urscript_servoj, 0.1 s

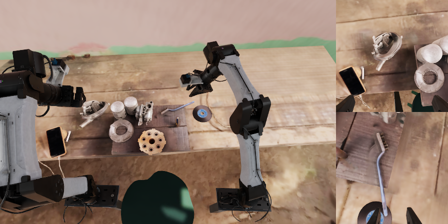R joints 16 135 138 -89 -34 -94, 419 -92 180, -10 55 -83, 94 32 11, 33. L joints 13 77 97 -83 7 12, 280 351 312, 46 -2 -89, -2 -100 1, 95. Camera -92 -4 872, 50 1 -86, 2 -100 0
servoj([0.2764, 2.3475, 2.4000, -1.5499, -0.5921, -1.6409]) # right
rq_move(166) # right
servoj([0.2235, 1.3485, 1.6846, -1.4444, 0.1252, 0.2067]) # left
rq_move(0) # left

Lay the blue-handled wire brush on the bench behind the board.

servoj([0.3331, 2.3850, 2.3166, -1.5238, -0.6111, -1.7208]) # right
rq_move(168) # right
